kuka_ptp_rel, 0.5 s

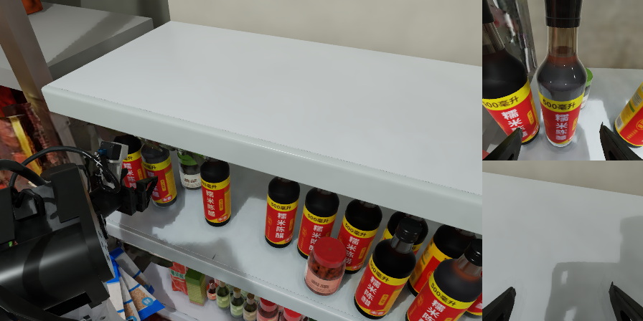R joints -19 67 103 -70 -15 -11, 274 -275 419, 85 -1 -52, 0 -100 1, 92. L joints 38 87 29 37 51 15, 362 351 143, 95 -23 -22, -23 -97 2, 75. Camera -132 39 638, 76 12 -64, 16 -99 0

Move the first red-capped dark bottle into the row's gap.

L: PTP_REL {A1 -7.32, A2 9.25, A3 5.98, A4 4.58, A5 -6.64, A6 -2.70}
L: GRIP(74.9)
